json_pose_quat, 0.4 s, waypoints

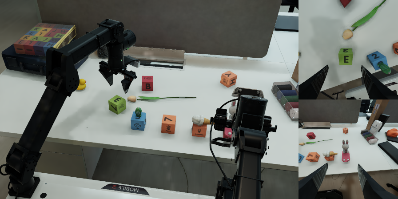R 213 -317 196, 88 -6 -47, -7 -100 -1, 74. L 431 115 109, 2 -1 -100, -49 -87 0, 78. Camera -461 -166 762, 78 14 -61, 17 -98 0
{"right": {"position": [0.213, -0.317, 0.196], "rotation": [0.014, 0.856, -0.033, 0.516], "gripper": 0.074}, "left": {"position": [0.431, 0.115, 0.109], "rotation": [0.001, 0.968, -0.251, 0.009], "gripper": 0.078}}

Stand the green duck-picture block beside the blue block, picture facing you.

{"right": {"gripper": 0.075}, "left": {"position": [0.425, 0.118, 0.033], "rotation": [-0.008, 0.967, -0.251, -0.040]}}
